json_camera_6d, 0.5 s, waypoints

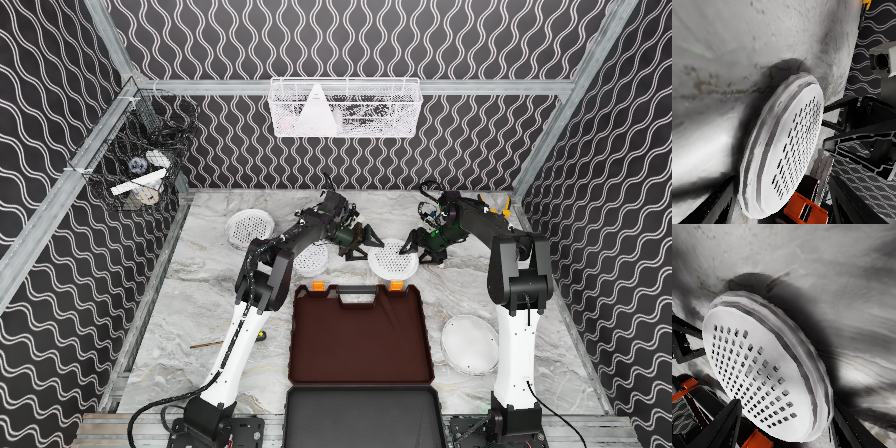R 222 94 1021, -57 49 66, 81 44 38, 66. L 109 77 1025, 85 40 36, 53 -54 -65, 70. Camera 879, 0 -64 -77
{"right": {"position": [0.222, 0.094, 1.021], "rotation": [0.100, -0.756, 0.647, 0.815, 0.436, 0.383], "gripper": 0.066}, "left": {"position": [0.109, 0.077, 1.025], "rotation": [0.063, -0.740, 0.670, 0.529, -0.545, -0.651], "gripper": 0.070}}

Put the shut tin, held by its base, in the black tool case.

{"right": {"position": [0.227, 0.094, 1.018], "rotation": [0.097, -0.752, 0.652, 0.715, 0.509, 0.480], "gripper": 0.066}, "left": {"position": [0.128, 0.080, 1.023], "rotation": [0.089, -0.755, 0.649, 0.512, -0.524, -0.680], "gripper": 0.070}}
